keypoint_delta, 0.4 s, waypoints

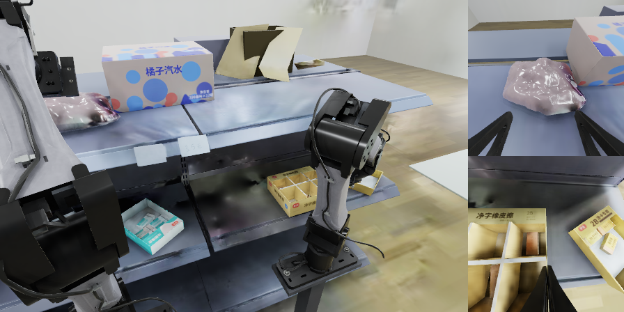R 307 516 686, -14 75 64, 94 -9 32, 3. L -357 150 485, -31 52 79, 93 2 35, 92. Camera 583, 0 52 85, 100 0 0

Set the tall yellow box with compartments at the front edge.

R495506498491494503482496502 L500500500
